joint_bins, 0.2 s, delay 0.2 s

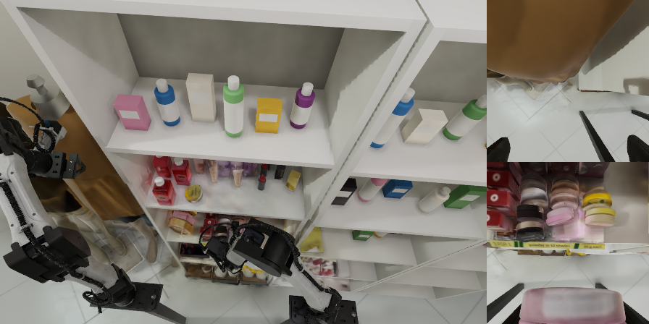R joints 66 134 57 -2 29 61, 221 -17 227, 51 -5 -86, 1 -100 6, 66. L joints 41 91 110 -88 19 37, 278 477 662, 47 -2 -88, -1 -100 2, 94. Camera -110 -46 1315, 57 2 -82, 7 -100 2

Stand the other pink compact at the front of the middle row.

125 141 132 139 127 123 172 128 128 128 128 128 128 255
